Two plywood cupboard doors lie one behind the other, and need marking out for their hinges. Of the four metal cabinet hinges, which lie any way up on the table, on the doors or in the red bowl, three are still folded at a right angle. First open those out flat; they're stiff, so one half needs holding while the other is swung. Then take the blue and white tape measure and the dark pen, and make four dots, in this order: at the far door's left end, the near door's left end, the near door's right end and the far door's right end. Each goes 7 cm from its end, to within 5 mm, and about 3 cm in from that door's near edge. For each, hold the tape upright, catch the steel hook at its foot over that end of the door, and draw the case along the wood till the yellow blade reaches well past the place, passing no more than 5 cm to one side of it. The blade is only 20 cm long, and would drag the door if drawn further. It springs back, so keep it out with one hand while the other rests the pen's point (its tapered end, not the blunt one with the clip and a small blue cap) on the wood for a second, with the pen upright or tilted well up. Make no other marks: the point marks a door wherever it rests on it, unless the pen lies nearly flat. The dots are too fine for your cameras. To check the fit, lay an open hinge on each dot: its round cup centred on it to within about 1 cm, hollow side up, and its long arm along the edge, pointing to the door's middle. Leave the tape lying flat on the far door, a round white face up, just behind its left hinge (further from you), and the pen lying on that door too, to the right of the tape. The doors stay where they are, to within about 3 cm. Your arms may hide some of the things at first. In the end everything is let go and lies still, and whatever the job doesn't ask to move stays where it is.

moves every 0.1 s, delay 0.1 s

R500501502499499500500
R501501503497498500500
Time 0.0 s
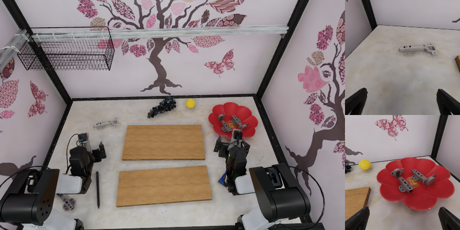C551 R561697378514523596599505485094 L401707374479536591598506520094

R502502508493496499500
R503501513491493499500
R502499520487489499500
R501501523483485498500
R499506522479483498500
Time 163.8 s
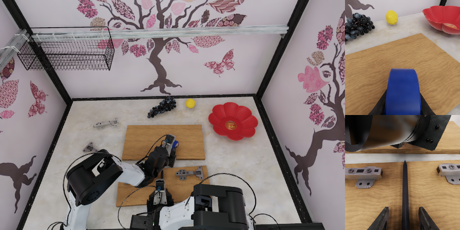C551 R484718325497549587600501503041 L497713375542539582588504453030

R500502499 L500500500500500500471
L500500500500500500471
hold
hold
R500501499499500501460 L500497500
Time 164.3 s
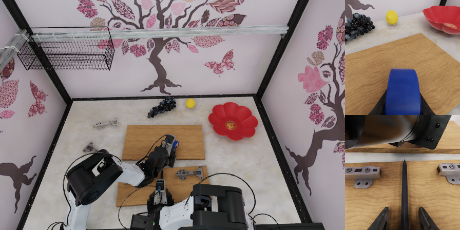C551 R484718326497550587600501503041 L497713375542539582588504453030

R500501500499500501460 L500493500
R500500500499500501482 L500482500
R500499500499500501493 L499470499
R500496500499500501493 L497461495500502500490
R500493500499500501493 L497454493501504499490
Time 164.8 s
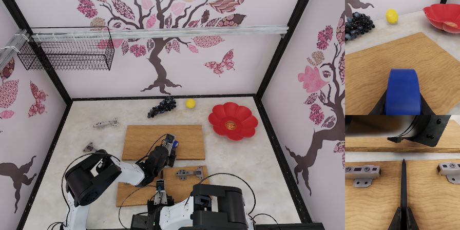C551 R484719326497550587600501503008 L497712374541541581588504453030

R500491500 L497454492502505498490
R500490500 L498467493501505499490
R500485500 L497480490500506500490
R500481500 L496487488499507501490
R499479501 L495488487499507500490
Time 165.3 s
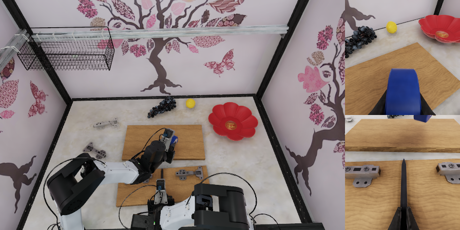C551 R485718325497551586600501503008 L496701373545540580586504450030

R498478501 L495486487500507500490
R497479501 L496485488500506499490
R496479501 L497486488500506499490
R495478501 L496486488500506499490
R495479501 L496487489501506499490
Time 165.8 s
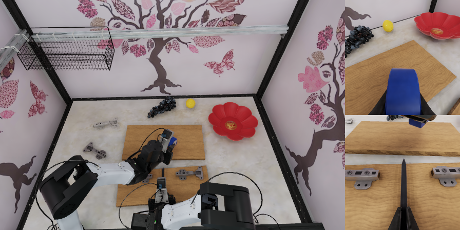C551 R486715325498552586600499503008 L495699370548542577584504446030

R494482501501500503493 L497489492501505499490
R495485501 L498490493501504499490
R495486501 L499491494501503499490
R494486501501500503493 L498490494501502498490
R494486501501500503493 L498490495501502498490
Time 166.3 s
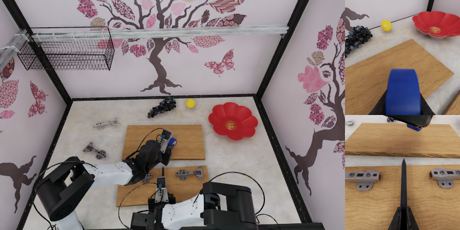C551 R486713325498552586600499503008 L494699369550543576582505443030

R494488501501500503493 L499490496
R497492501 L500493498
R500497501 L500498499
hold
hold
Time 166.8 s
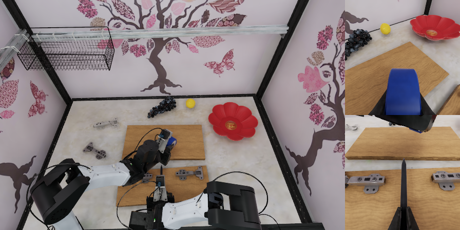C551 R484710325496551586600502503008 L494696368552541575581504442030

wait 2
R504486502498502502493 L499500497500501500490
R507472504496504504493 L497499495500503501490
R513465506491508507493 L498498495
R517467506487511510493 L500496497
R524478506483513510493 L501496499
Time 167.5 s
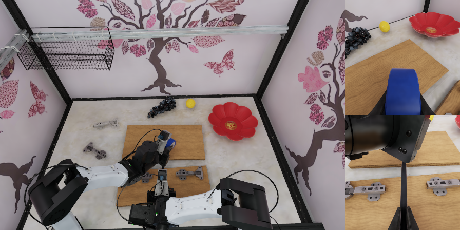C551 R485702327497553585600506500008 L493697367552542574580504441030

R529487505480513510493 L501498499
R529490503478513510493 L501498499
R527489502478514512493
R523490501477514513493
R523492500477513513493
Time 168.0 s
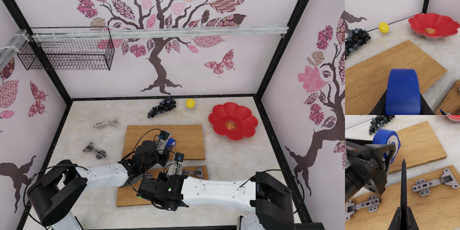C551 R496691333502568573596519479008 L493696367553542574580505440030

R523496500477513513493
R522497499477513514493
R519498499477513515493 L499500497500502500490
R517498499477512515493 L498499494500503500490
R516498499477512516493 L498498484499509501490
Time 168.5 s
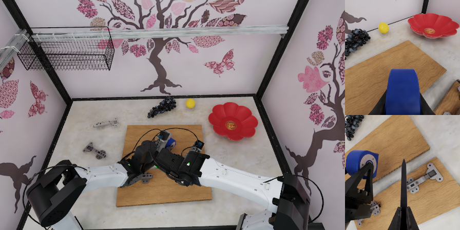C551 R508686339502585552584527452008 L493696366554542573579505439030

R515498498477512516493 L498496475499515501490
R514497498478512517493 L505497467498521502490
R513496498478511517493 L513499461497525503490
R512496498478511517493 L524503459497527503490
R511497498479510517493 L530508456496528504490
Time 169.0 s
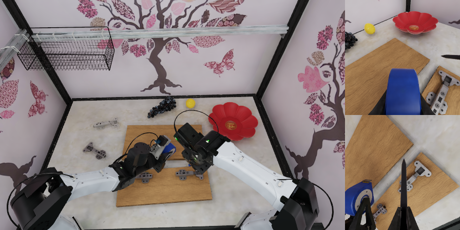C551 R519683343495595531566527430008 L493693357566543561566505425030

R503500496483505513493 L524510466497522504490
R502504496483504513493 L529510466497522504490
R503507498483505513493 L533507469497521503490
R502508499484505512493 L532505474498518502490
R503508501485505512493 L539507475498518501490
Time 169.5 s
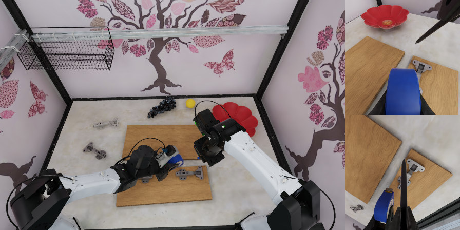C551 R527682345484597516551522417008 L502695345578548541544504410030

R502507501485505512493 L541510477498518502490
R502506502485505513493 L543512478497517502490
R504506503485506512493 L545511478497517502490
R502506502486505512493 L543511480498515502490
R499506500487504511493 L539511482498513502490
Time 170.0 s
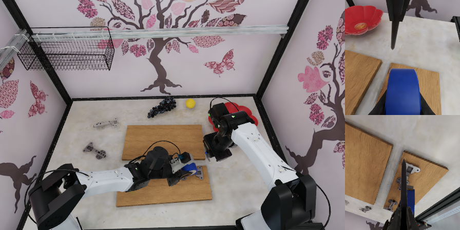C551 R532684347476597505540515409008 L514697338583549525527503404030

R498505500489503510493 L533511484498512501490
R495504499491501509493 L523509489498508501490
R495503499492501508493 L520509491498507501490
R495503499493501507493 L519508491498507501490
R495504500493501507493 L520508490498507501490
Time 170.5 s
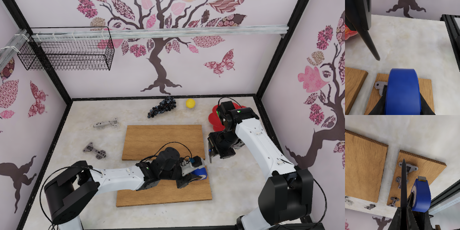C551 R535685348469595498533508406008 L525699334585550515516503401030

R495504500493501506493 L519509490498507501490
R495504500493501506493 L517509490498506502490
R495504500493501506493 L516509491498506502490
R495503500494501506493 L514509492498505501490
R495503500494501506493 L514509492498505501490
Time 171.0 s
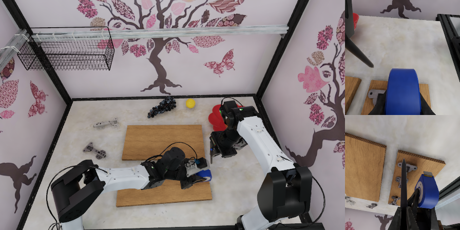C551 R536685348466594495530506405008 L528700333585551511512503401030

R494503500494501506493 L514510492498505501490
R494503500495500505493 L513508493498504501490
R493504500495500505493 L511507494498504501490
R493504499496499504493 L509506495498503501490
R493504499496499504493 L508507495498503501490
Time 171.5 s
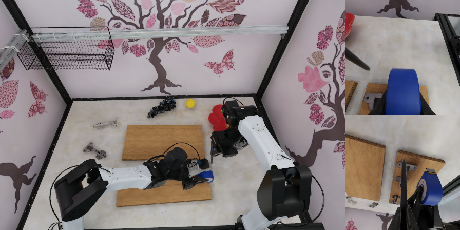C551 R537685349465593494529505404008 L530700332585551509509502400030

R493504499496500504493 L508507495499503501490
R494503499496500504493 L508507495499503501490
R495501499498500503493 L506506496
R497500499 L504504497
L502501499
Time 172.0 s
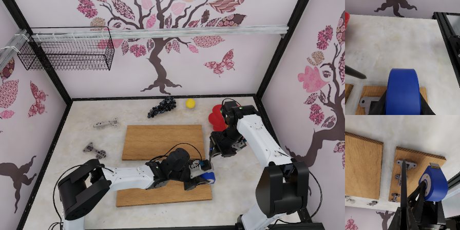C551 R535686348461592491529502404008 L532702331585552507507501400030

hold
hold
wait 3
L500504500
L500508500
L499517500500500499490
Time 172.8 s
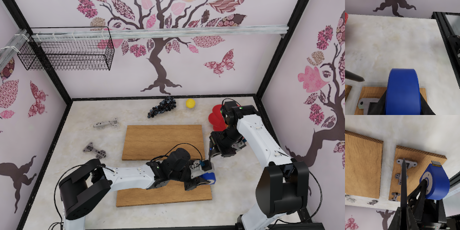C551 R535686348461591491529502404008 L533702331585552506507501400030

L499524499
L499527499
L497530498500499498490
L498521499
L498512499501499497490
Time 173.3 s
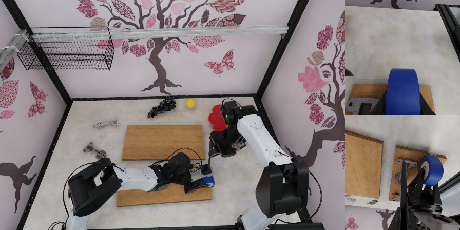C551 R535686348461591491529502404008 L533712330585553506506500400030

L499503500501499497490
L499500500501499497490
L497501500
L495503499
L492504499
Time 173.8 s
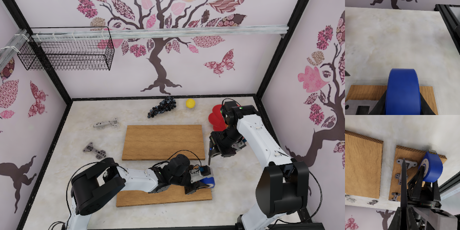C551 R535686348461591491529502404008 L533713331586551506506502400030

L488505498
L480504498
R500500498 L474501498
R494500490 L462500497
R488500482 L452500498
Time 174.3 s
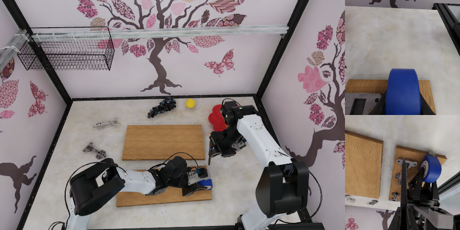C551 R535686348461591490529502404008 L530714329586550505505502400030

R481499472 L449500500
R476498467 L452500500
R476498468 L457500500
R476500469 L458500500
R477503471500503499493 L459500499
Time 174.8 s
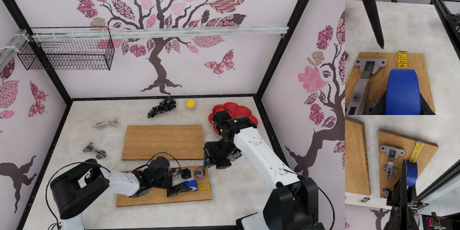C551 R528686335461591490531503405008 L514714328586550505505501400030

R478504473499504499493 L461500499
R485503485500504499493 L471500500
R489506490500505499493 L475500500
R490510493501504499493 L476499500
R490512490 L475500500
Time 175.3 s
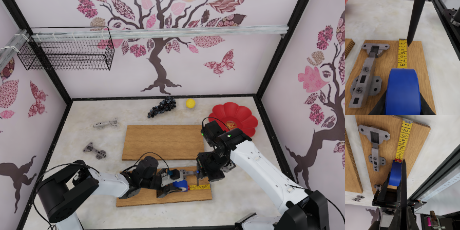C551 R521687325461592489531502405008 L505714327586550505505501400030

R492509494 L478500500
R494508499 L483500500
R496508502 L486500500
R496510502 L487500500
R496510502 L487500500
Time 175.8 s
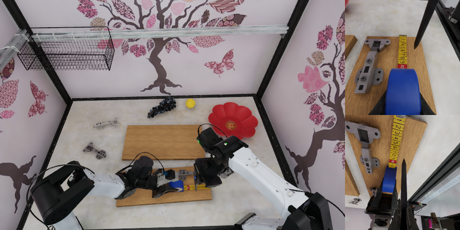C551 R519691322462592489529501404008 L501714327587550505505501400030

R496508502 L488500500
R497507502 L488500500
R497507502 L489500500
R498505502 L489500500
R498503502 L491500500
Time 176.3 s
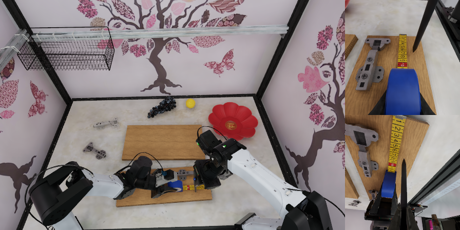C551 R519694322462592490529501404008 L500714327587550505505501400030

R497501502 L495501501
R498501501 L497502501
R498501501 L498502501
R498501500 L499502501
hold
